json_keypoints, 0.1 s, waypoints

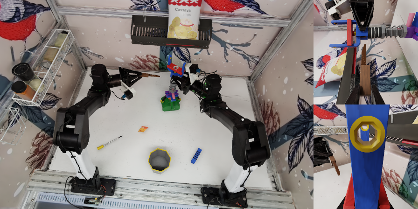R 483 -47 284, 55 84 0, 84 -55 -1, 32. L 470 134 282, 39 -92 -3, 0 3 -100, 14. Camera -92 14 935, 53 3 -85, 8 -100 1
{"right": {"points": [417.4, -147.3, 283.7, 461.5, -32.7, 283.9, 504.9, -61.1, 283.5]}, "left": {"points": [423.2, 244.0, 284.7, 470.1, 134.1, 264.5, 470.3, 133.2, 298.6]}}

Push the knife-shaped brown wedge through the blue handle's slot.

{"right": {"points": [444.8, -156.3, 288.4, 467.7, -38.1, 286.8, 486.9, -43.5, 287.0]}, "left": {"points": [423.3, 243.9, 285.0, 470.7, 134.2, 270.7, 471.1, 133.5, 290.7]}}
